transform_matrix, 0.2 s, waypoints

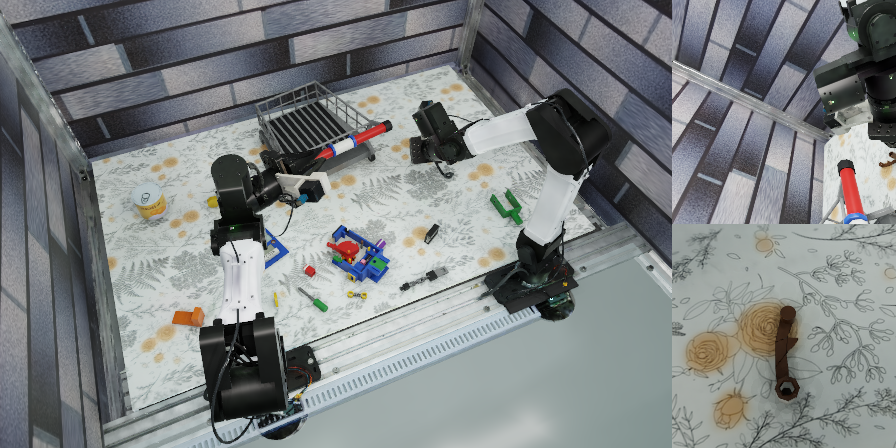R 401 -242 57, 69 -16 -71, -23 -97 0, 11. L 243 100 313, 29 -96 3, -42 -16 -89, 16. Camera -344 303 955, 55 -22 -81, -38 -92 0
right matrix: 0.688 -0.232 0.688 0.401 -0.165 -0.973 -0.163 -0.242 0.707 -0.001 -0.707 0.057; gripper: 0.011
left matrix: -0.860 -0.419 0.292 0.243 -0.249 -0.156 -0.956 0.100 0.446 -0.894 0.030 0.313; gripper: 0.016

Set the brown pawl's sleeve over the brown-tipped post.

right matrix: 0.680 -0.224 0.698 0.415 -0.168 -0.974 -0.149 -0.244 0.714 -0.016 -0.700 0.049; gripper: 0.030
left gripper: 0.017
